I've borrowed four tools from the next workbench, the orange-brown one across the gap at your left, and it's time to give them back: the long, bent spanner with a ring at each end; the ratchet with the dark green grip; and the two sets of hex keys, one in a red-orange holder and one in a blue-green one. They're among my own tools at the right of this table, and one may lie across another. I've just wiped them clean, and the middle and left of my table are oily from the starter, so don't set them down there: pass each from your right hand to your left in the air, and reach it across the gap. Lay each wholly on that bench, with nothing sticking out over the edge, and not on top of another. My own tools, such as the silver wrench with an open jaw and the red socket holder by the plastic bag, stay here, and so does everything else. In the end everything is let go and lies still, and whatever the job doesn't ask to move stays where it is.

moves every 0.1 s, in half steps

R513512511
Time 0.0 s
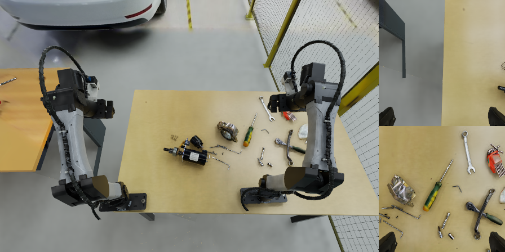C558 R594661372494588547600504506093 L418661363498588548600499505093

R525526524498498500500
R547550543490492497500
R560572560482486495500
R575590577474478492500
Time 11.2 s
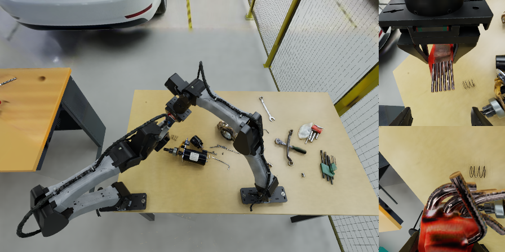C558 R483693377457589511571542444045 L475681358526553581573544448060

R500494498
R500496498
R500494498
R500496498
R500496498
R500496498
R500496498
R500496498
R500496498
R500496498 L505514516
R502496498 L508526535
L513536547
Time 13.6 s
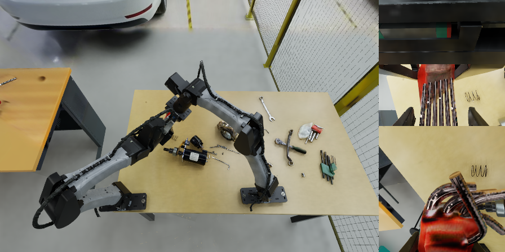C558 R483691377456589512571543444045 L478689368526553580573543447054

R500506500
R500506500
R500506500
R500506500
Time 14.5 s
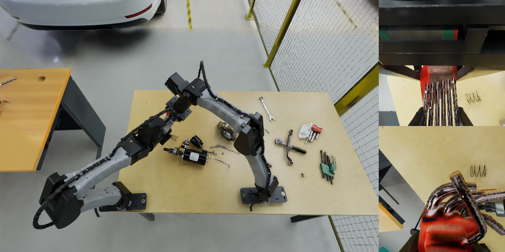C558 R483691377456589512570543443045 L478688369527553581573543447032

L500500500500500502469
L500502500500500502469
L500500500500500502469
L502502498
L502502498
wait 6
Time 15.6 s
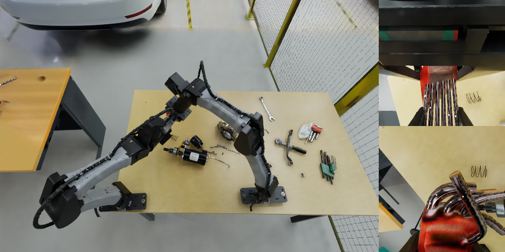C558 R483691377456589513571543444045 L478688369526553581573544448032

hold
hold
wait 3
R502504500498500500524
R502504502498500500524
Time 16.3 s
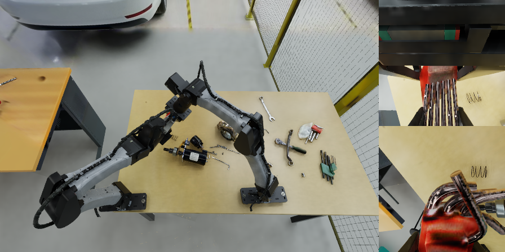C558 R483691377455589512571543445056 L478690368525555580572544447032

R502502502498500500522
R506504500 L504478506507500492490
R518486505498506500500 L496476502511500489490
R530468506500506502500 L484482495511498487490
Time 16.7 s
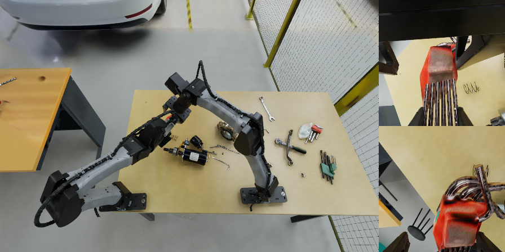C558 R482691377455588511573544447068 L477694367524558577570545444032

R558446528504508506500 L463484478511498489490
R583426545507510512500 L448480465511498489490
R629434546498522504500 L420470463511494489490
R656456532488532495500 L400468461511490491490
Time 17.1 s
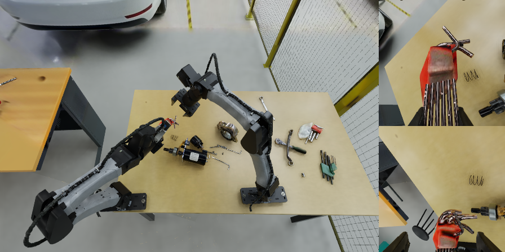C558 R494684384452586516569548445068 L468693360526555579572543446032

R665486493479544491500 L379478486509482493490
R665510461474554492500 L371490508507476492490
R658514444474566496500 L370502532507468490490
R643500451482574503500 L379502542509466489490
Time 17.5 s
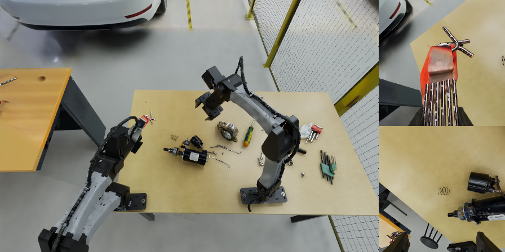C558 R519687378460591515557537427068 L443693361510553584584542464032

R633494461486580505500 L388494551513466487490
R636502467486582503500 L392478565523464485490
R639510463482584501500 L389466577529460486490
R639514459480584499500 L384460583533458486490
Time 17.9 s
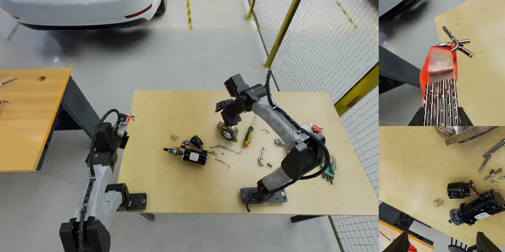C558 R539688371465591522528533410068 L423699367492556582592536484032

R639516453480584499500 L378456584535454488490
R642518447478584499500 L370452586537450488490
R644522439476584496500 L364440587541448491490
R643524435474582496500 L356428589544444495490
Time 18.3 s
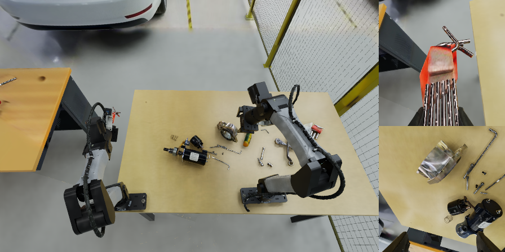C558 R560690365473592528492527404068 L405706376476558578595529508032

R641528429472580496500 L346420590546442499490
R639528427470580498500 L342420586546440501490
R637530423470578498506 L337428580544438501490
R633530420470576500506 L335436571540436501490
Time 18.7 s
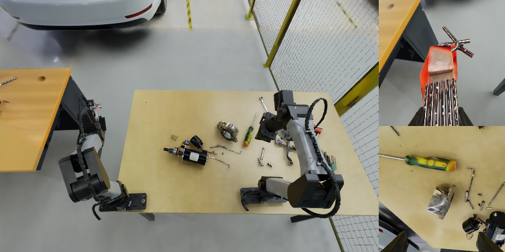C558 R582692358484594529456520412072 L383706386457554572590524536032

R630532416470574500506 L334444563538436500490
R626532416470572502500 L332450557536434500490
R622532416470568502500 L330458551536434500490
R618532417470566502500 L331464545534432500490
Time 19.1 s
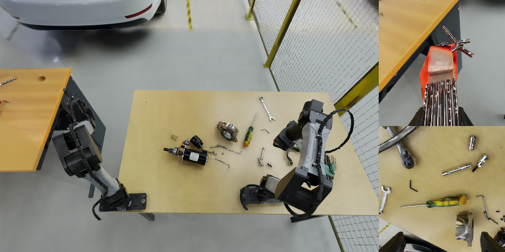C558 R604696350494596526426513434076 L361709395439553559576518562032

R613536421470566504500 L331472535532432500490
R613538423470566506500 L332478529530432500490
R613538425472566506500 L334488519526432498490
R617534431474568504500 L337498511522432497490
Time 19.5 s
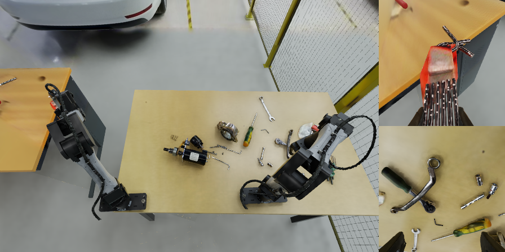C558 R623703340498599515408504462076 L337711402426550544556510583032

R622530440476568500500 L339508506518434495490
R626528446478570499500 L344516502516438495490
R634538445478570499500 L350522498512448497490
R640544441478568499500 L358526495510456499490
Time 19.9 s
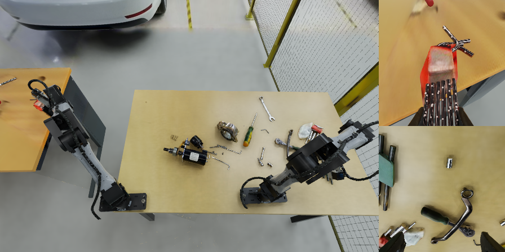C558 R644709334500600508400501491076 L314717407419551528534503594032

R632544442482554499500 L380532490506468500490
R620538446486542497500 L398534489504478502490
R587526456488528499500 L429528487502484502490
R563518462490520499500 L445518490502488504490
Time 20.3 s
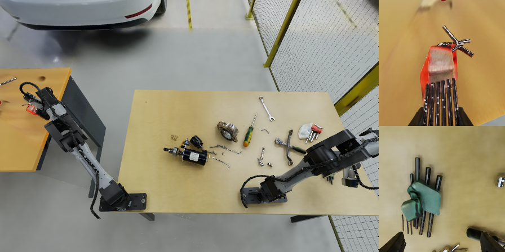C558 R663716329503600504400503508076 L301726408418553521526502596032

R530508472492514501500 L464498492504490504490
R508502474492512503500 L472480492506492506490
R497498478492510505500 L474468492507492509490
R495498478492512505500 L474464494509492511490
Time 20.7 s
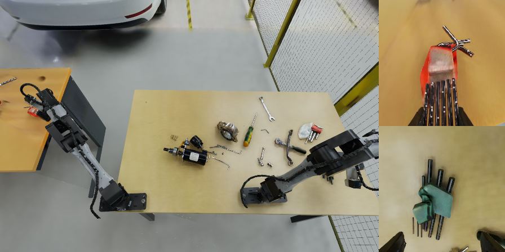C558 R667717328505600504400504508076 L300729407419555520526504596032

R493498478491512507500 L474464494509492511490
R491500477491512507500 L474464494509492511490
R491500479491510507500 L474466492509492511490
R489500483493508508500 L478472493507492509490
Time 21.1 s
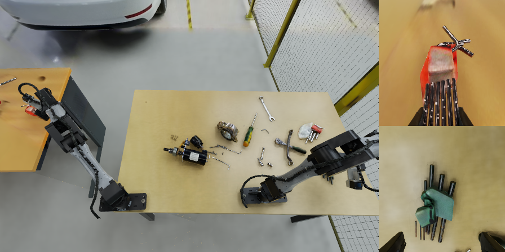C558 R667717327504600501401503511076 L298727407417553520525502597032

R491500491496506506500 L484482493504494506490
R492500495 L492490497
R496500498
L504504502
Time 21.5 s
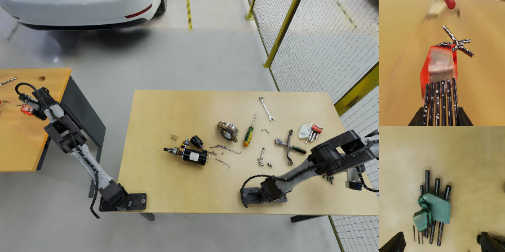C558 R666717326502600500401502513076 L296724406415550519522501598032

L506508502
L506508502
L506508502
L506508502
L504508500
L502508500
L502508498
L502508500
R509518511 L502520500
R517536517 L502534498
R521566521500498498505 L502542498
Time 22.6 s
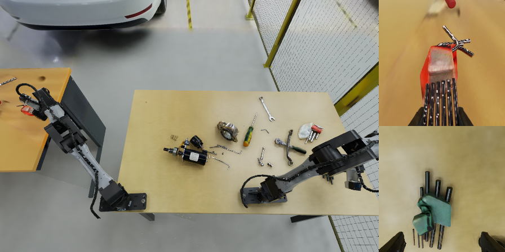C558 R667720326500600499401501513077 L296726406415550519522501598032

R523584520500498498505 L502546498
R515580517 L502540500
R509570515 L500532500
R505550512 L500522500
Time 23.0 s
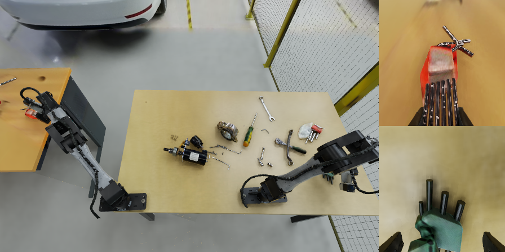C558 R669731327500600499401500513080 L297732406416551518522502598032

R505538512502498494500 L500514502
R501530508 L500510502
R500526504 L500510500
R498520502 L500510500
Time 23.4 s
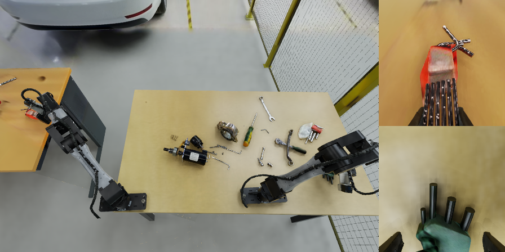C558 R670734327502600500401502513080 L296733406416550519522501598032

R496516502 L500510500
R494514502 L500508500
R492514503 L500508500
R490512501 L500502500
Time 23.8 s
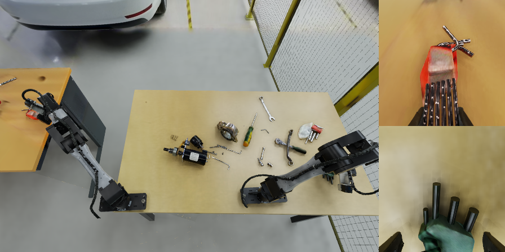C558 R670735327503600500401503513080 L296734406416551518522501598032

R490512501
R492510501
R496506502
R498502504
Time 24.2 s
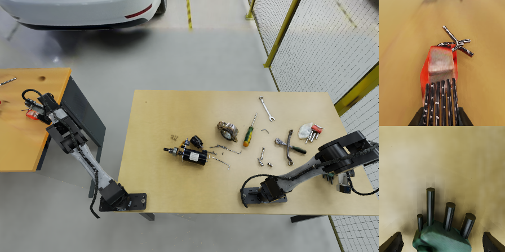C558 R669736327502600500401502513080 L296734406416551518522501598032

hold
hold
hold
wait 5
R500500498500500500460 L500500500500500500520
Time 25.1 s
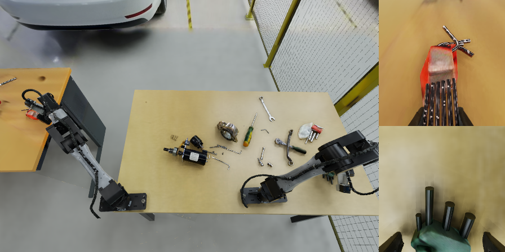C558 R669736327502600500401502513072 L296734406416550519522501598033

R500500498500500500460 L500498500500500500520
R500500498500500500460 L500500500500500500518
R498500498500500502460 L506510496496500496500
R498498498500500502460 L508516495494502494500
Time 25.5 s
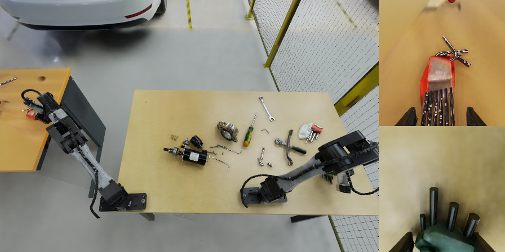C558 R669736327502600500401502513059 L295732407414547520522499598051

R498498498500500502460 L509516493495502492500
R498478498 L512500493494500494500
R498456500 L516486493494502494500
R486418503 L531454490496502496500
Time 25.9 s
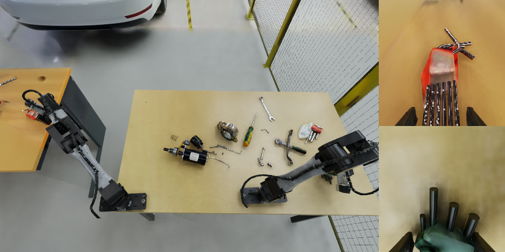C558 R668736327499600499401499512059 L297735405416550518522501598051

R481380509502498498490 L543418491
R455346521507488492490 L571386491502506502500
R428326529511478489490 L591372494506510506500
R390346535515462491490 L611382491505518510500
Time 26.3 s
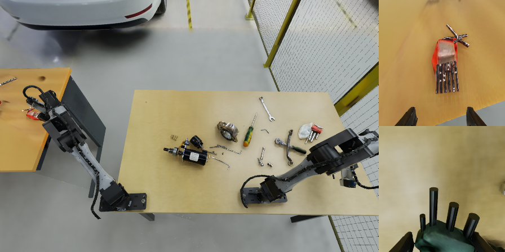C558 R661718330502600500400502505059 L309724401418553519525504597051

R365380537516450497490 L615394491505526512500
R349424536516440503490 L615408487501538516500
R347450534516436507490 L615412489499546516500
R355458537520434503490 L615410493499554518500
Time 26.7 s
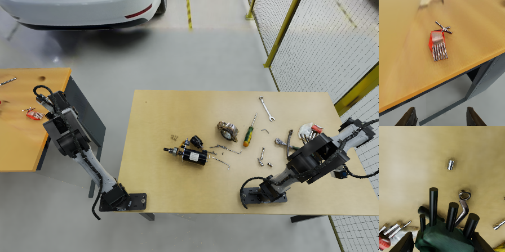C558 R638706335499600507403501474059 L329713396420552531540508591051

R361458539522434499490 L618406502501558518500
R363460541524434498490 L624408504501560518500
R361464541524434500490 L628414502499562518500
R361470541524436502490 L630422498497562518500
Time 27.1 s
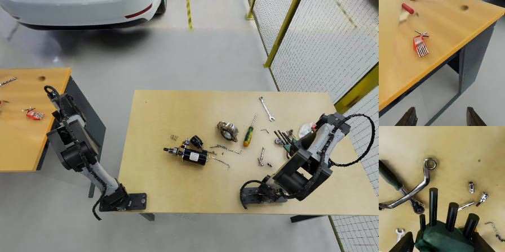C558 R616703341496599514420505440059 L348701392428547550562513577051

R361472541524438504490 L633432493495562516500
R361474541524440504490 L637440489493562516507
R363474543526444504490 L641450485491562513507
R363474543526446506490 L646464479489562513509
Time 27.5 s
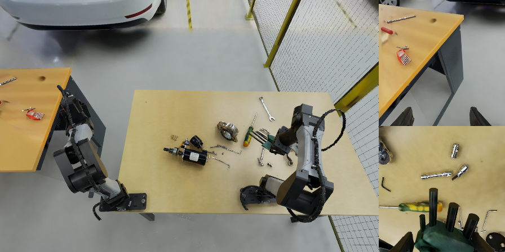C558 R593701345488598517450509414059 L368690389440542568580520557058

R365474549526450506490 L648476474485562511506
R364472553528450506490 L648488468483562511510
R364470559530452508490 L651492466483560511507
R365468565532452508490 L651500462481560509509
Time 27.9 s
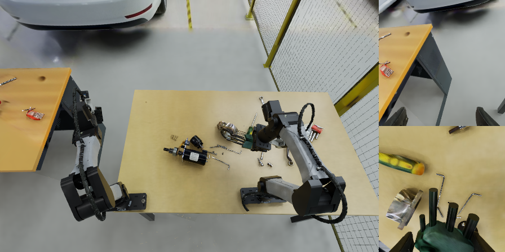C558 R571701348481597515484512402059 L391684384458541581590528532070

R363462573533452510490 L651506460481560509506
R358454581537450512490 L647512453479560509508
R352450583537448514490 L647518451479558511506
R348448582537446516490 L648522447479558511506
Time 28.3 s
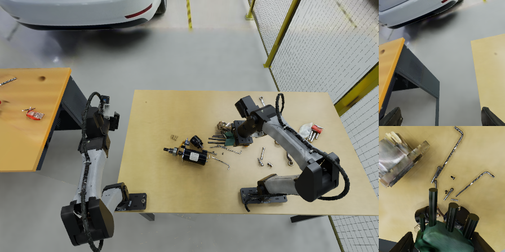C558 R550701354475596514515518403059 L414681378480543588593535504080

R344448580537442516490 L648524447479556511500
R343446576537438518490 L642524445477556511500
R341444574537436518490 L638524443477552513500
R335444569537434520490 L632520442479548513500
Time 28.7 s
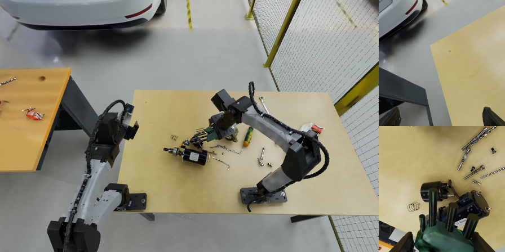C558 R529700362470595512545525414059 L439683370506550586587539471082

R331444567535432520490 L628508444485544513500
R323442567531438522490 L618496450489534511500
R315440564529442522490 L609488453493522510500
R330442555523458520490 L591488462496508506500
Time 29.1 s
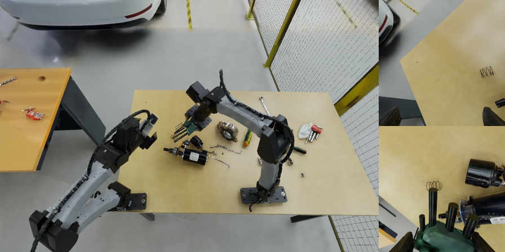C558 R503698372464593511568534435059 L462683360524555580574543448082

R349446542517470517490 L572490471498498502500
R388450529511484517490 L543494483498490500500
R416452523507492514490 L529490490500486498500
R453454513505498512490 L512486499500486498500
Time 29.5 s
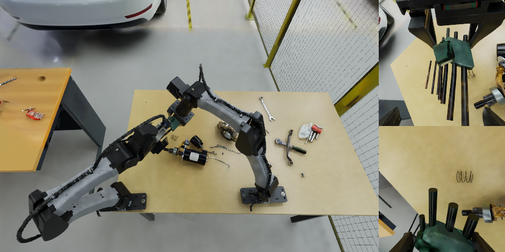C558 R486697376461592509573537443059 L472684356524557578572544446082

R469454510507500514490 L502484502502490496500
R482458507507500514490 L496486504502492496500
R481458509507500514490 L496490502
R479456509509500517490 L498490502
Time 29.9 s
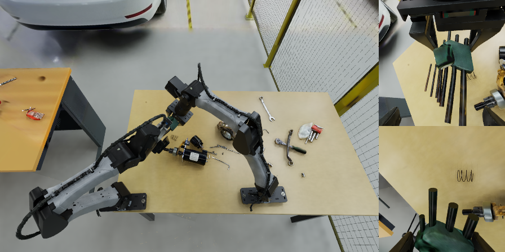C558 R486697376463592508574535443059 L471684357521557580574544449082

R477456511509500517490 L500490502
R477456511509500517490 L500490500
R477456511509500517490 L502492500
R481462509507500514490 L500496500
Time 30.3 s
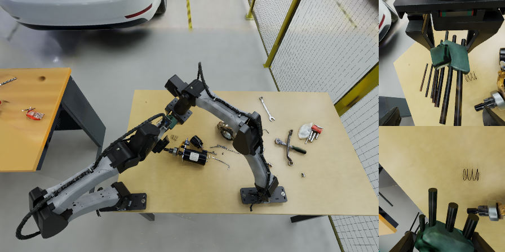C558 R484695377459591510573539444059 L471683357521556580575543450082

R490472503505500510490
R496480500504502506490
R500484498
R502488498
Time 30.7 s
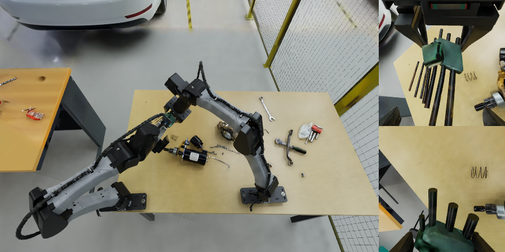C558 R483692378456589512571543444059 L471683357521556580575543450082

R502498498
R504508498
R504514498
R504514498
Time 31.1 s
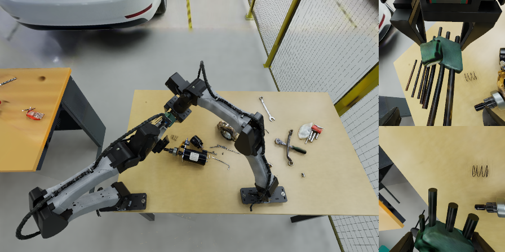C558 R483691377455589513570544444059 L471683357521556580575543450082

R502508500
hold
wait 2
L492508501504506498500
L482514501508512497500
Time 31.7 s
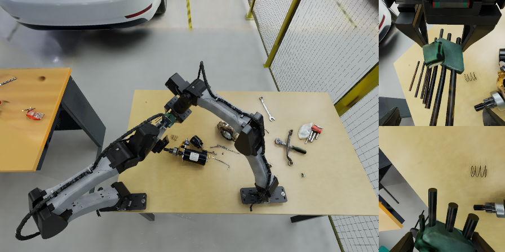C558 R483692377456589512571543444059 L471682357522555580575543450082

L474530506516524495500
L473544510522536495500
L502546528524540496500
L533534542524544496500
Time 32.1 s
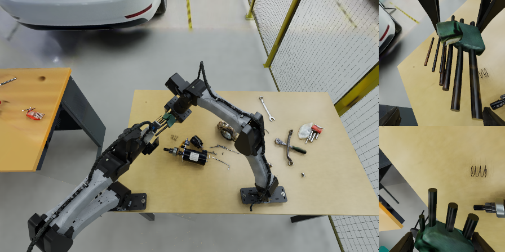C558 R483692377456589512571543444059 L462688359529547583573545449082

L557520550520538495500
L557518550514528495500
L544510539512518495495
L532504530510512495495
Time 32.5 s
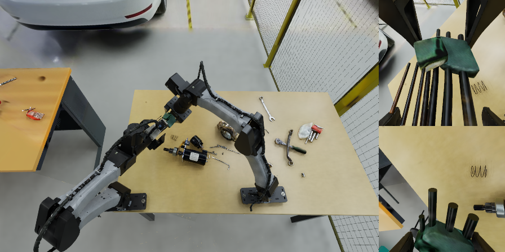C558 R483692377456589512571543444059 L469692366539545580567547442080

L519504521508508497500
L513506517506506496500
L509510511
L506508504
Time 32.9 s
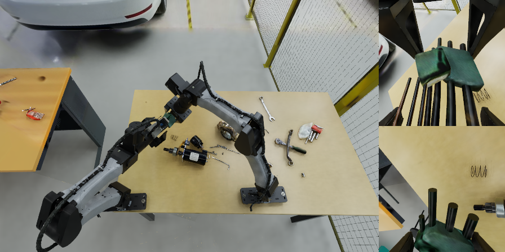C558 R483692377456589512571543444059 L471691368541542581567547442078

L504510502
L504514500
L502514500
L502516498
